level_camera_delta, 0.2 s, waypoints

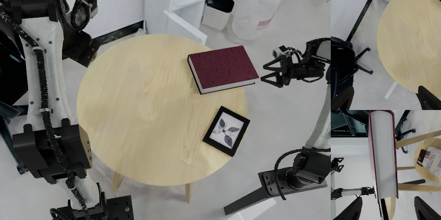R 450 820 607, -96 28 5, 28 96 1, 76. L -176 568 469, 8 90 43, 88 13 -45, 94. Camera 852, 8 88 46, 100 -9 0

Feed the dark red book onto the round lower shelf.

R471504523499502502499
